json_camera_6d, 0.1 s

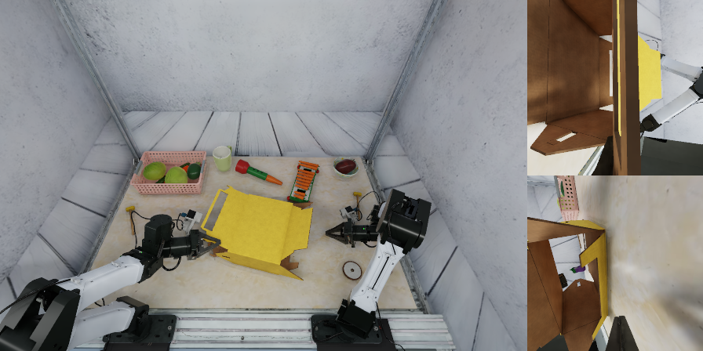R 244 216 926, -91 10 41, 36 68 64, 0. L -149 216 791, 90 2 43, 37 -54 -76, 2. Camera 875, 1 -66 -75
{"right": {"position": [0.244, 0.216, 0.926], "rotation": [0.220, -0.726, 0.652, 0.363, 0.681, 0.635], "gripper": 0.000}, "left": {"position": [-0.149, 0.216, 0.791], "rotation": [-0.221, -0.840, 0.496, 0.368, -0.542, -0.755], "gripper": 0.002}}

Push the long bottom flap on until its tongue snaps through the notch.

{"right": {"position": [0.223, 0.240, 0.903], "rotation": [0.198, -0.732, 0.652, 0.388, 0.670, 0.633], "gripper": 0.000}, "left": {"position": [-0.154, 0.210, 0.800], "rotation": [-0.268, -0.839, 0.474, 0.397, -0.545, -0.739], "gripper": 0.000}}
